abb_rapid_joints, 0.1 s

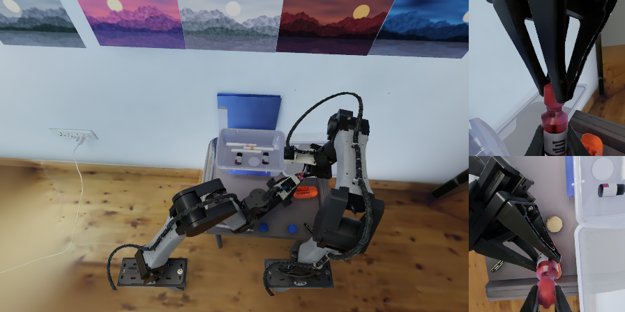R joints -15 92 82 -82 -17 -98, 274 -254 179, 4 29 -96, 99 -14 0, 16. L joints -62 128 52 80 -9 13, 274 -236 133, 60 -80 7, -77 -60 -21, 21. Camera -116 -32 913, 52 1 -85, 1 -100 0
T_ROB_R: MoveAbsJ [-15.5,92.0,82.1,-82.4,-17.0,-97.8], vmax, fine, tool0;
T_ROB_R: g_MoveTo 15.9;
T_ROB_L: MoveAbsJ [-62.2,128.2,52.2,79.6,-9.3,12.9], vmax, fine, tool0;
T_ROB_L: g_MoveTo 21.0;

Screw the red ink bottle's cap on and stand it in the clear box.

T_ROB_R: MoveAbsJ [-14.5,91.7,80.0,-80.2,-16.4,-96.8], vmax, fine, tool0;
T_ROB_R: g_MoveTo 11.7;
T_ROB_L: MoveAbsJ [-62.3,128.1,52.2,79.7,-9.5,12.8], vmax, fine, tool0;
T_ROB_L: g_MoveTo 10.4;
